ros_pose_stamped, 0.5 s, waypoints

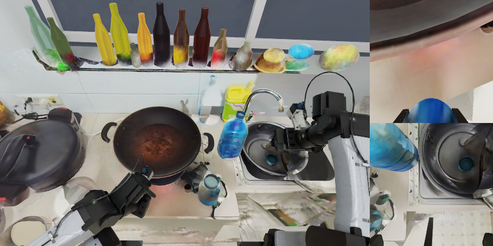R 277 -315 471, 44 3 -90, 2 -100 -3, 92. L 152 175 303, 49 -19 -85, -39 -92 -2, 40. Camera -102 48 988, 66 -2 -75, 0 -100 3
right_pose: {position: {x: 0.2770, y: -0.3154, z: 0.4707}, orientation: {x: -0.973, y: -0.005, z: -0.228, w: 0.016}}
right_gripper: {position: 0.0922}
left_pose: {position: {x: 0.1524, y: 0.1749, z: 0.3029}, orientation: {x: 0.942, y: -0.195, z: 0.269, w: 0.045}}
left_gripper: {position: 0.0396}

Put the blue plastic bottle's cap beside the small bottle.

right_pose: {position: {x: 0.2770, y: -0.3154, z: 0.4708}, orientation: {x: -0.973, y: -0.004, z: -0.229, w: 0.016}}
left_pose: {position: {x: 0.1282, y: 0.0686, z: 0.2670}, orientation: {x: 0.928, y: -0.225, z: 0.295, w: 0.038}}
left_gripper: {position: 0.0000}
